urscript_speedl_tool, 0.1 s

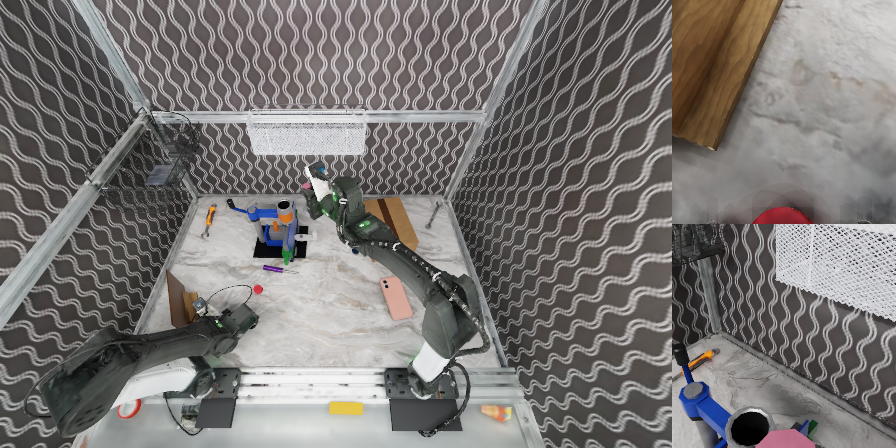R -78 533 541, -64 19 75, 76 0 65, 22. L -379 870 279, -51 69 51, 70 0 71, 55. Camera 883, 0 79 62, 100 -1 0

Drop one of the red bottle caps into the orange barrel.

speedl(in_tool([0.000, 0.000, 0.000, 0.00, 0.00, 0.00]), a=5) # right
rq_move(224) # right
speedl(in_tool([0.000, 0.000, 0.000, 0.00, 0.00, 0.00]), a=5) # left
rq_move(187) # left
